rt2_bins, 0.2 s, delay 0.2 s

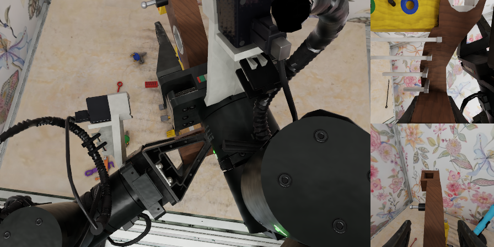R 315 16 546, 88 47 -6, 47 -88 -4, 60. L 218 -8 458, 68 -74 5, -25 -17 95, 33. Camera 159 1 764, 25 4 -97, 13 -99 -1

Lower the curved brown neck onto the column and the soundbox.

0 127 128 128 128 128 128 88 129 127 127 128 129 127 255
